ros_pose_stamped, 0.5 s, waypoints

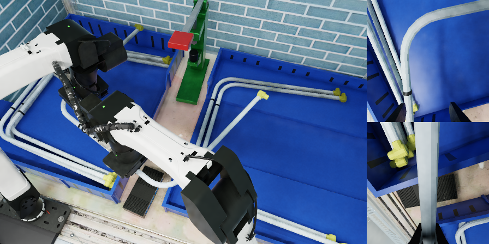R 155 48 138, -3 -1 -100, 93 -36 -2, 13. L 269 228 190, 1 32 -95, 91 -39 -12, 48. Camera -63 -160 800, 50 17 -85, 29 -96 -1
right_pose: {position: {x: 0.1552, y: 0.0479, z: 0.1384}, orientation: {x: -0.825, y: -0.565, z: 0.014, w: 0.005}}
right_gripper: {position: 0.0127}
left_pose: {position: {x: 0.2685, y: 0.2283, z: 0.1899}, orientation: {x: -0.828, y: -0.537, z: -0.091, w: 0.134}}
left_gripper: {position: 0.0477}

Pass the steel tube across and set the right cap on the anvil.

right_pose: {position: {x: 0.1780, y: 0.0586, z: 0.1289}, orientation: {x: -0.837, y: -0.542, z: -0.031, w: -0.070}}
right_gripper: {position: 0.0000}
left_pose: {position: {x: 0.2610, y: 0.2427, z: 0.1562}, orientation: {x: -0.832, y: -0.527, z: -0.094, w: 0.147}}
left_gripper: {position: 0.0483}
